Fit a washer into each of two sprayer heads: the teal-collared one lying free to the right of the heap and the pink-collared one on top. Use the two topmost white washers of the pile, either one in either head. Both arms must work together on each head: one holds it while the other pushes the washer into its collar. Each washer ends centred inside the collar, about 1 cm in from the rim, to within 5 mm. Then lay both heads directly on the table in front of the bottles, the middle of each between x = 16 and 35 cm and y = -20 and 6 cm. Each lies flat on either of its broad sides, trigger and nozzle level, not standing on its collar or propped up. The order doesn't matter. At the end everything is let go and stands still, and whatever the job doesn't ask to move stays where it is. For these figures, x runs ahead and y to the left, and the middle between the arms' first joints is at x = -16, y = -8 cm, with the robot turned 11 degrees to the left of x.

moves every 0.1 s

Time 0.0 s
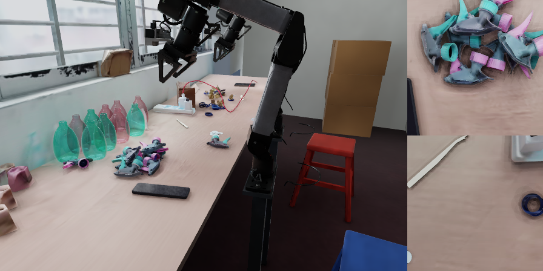C520 R516530593454587517529497596092 L475532463454588515531500595092

R500512491499500497493 L498506505499505499500
R499524482498500494493 L495513509498510498500
R500523483498500495500 L495513509498510498500
R501522481499502496490 L492516512498513499490
R501521482500503497490 L490516516498516500490
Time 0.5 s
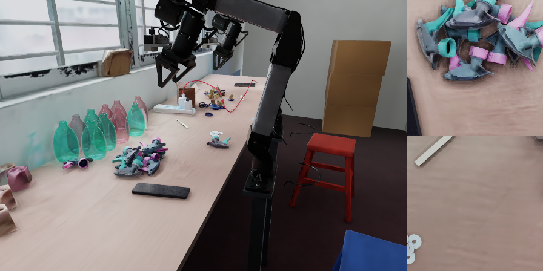C520 R516540587462592512527499596079 L475536463458590515537502593086

R501527476500503496494 L489518519498519500494
R501520484500503497500 L490514517499516500500
R500520485500504497489 L490514518499516500493
R500522484500505497490 L490515519499517500493
R500530477499504495495 L490519521499519499500
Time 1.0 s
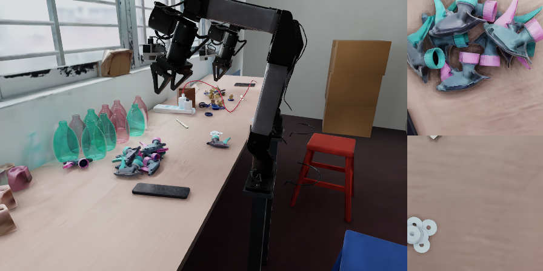C520 R516552577470595509526499597066 L472542467463591518552504586077

R501521484500504496500 L492516518500516499500
R500521485500504497489 L492515518500516499493
R499524483500504496489 L492515519499518499493
R501533477499503493494 L491519521499520498500
R500525483499504494500 L493517518500516498500
